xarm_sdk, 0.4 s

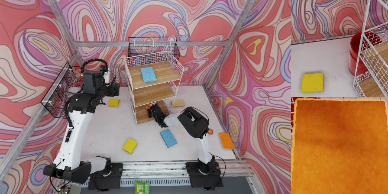R 439 5 45, 83 26 -50, 29 -96 -1, 56. L 344 245 415, 86 -12 -50, -14 -99 -1, 90. Camera -132 57 884, 64 -1 -77, -1 -100 0
right.set_servo_cartesian([439.0, 4.7, 44.5, -178.3, -60.1, 15.3])
right.set_gripper_position(523)
left.set_servo_cartesian([344.3, 244.7, 414.9, -179.3, -59.7, -8.7])
left.set_gripper_position(841)

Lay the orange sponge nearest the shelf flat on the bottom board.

right.set_servo_cartesian([449.1, 2.9, 35.0, -179.5, -61.1, 14.4])
right.set_gripper_position(210)
left.set_servo_cartesian([359.8, 243.2, 427.0, -179.5, -63.8, -10.0])
left.set_gripper_position(850)
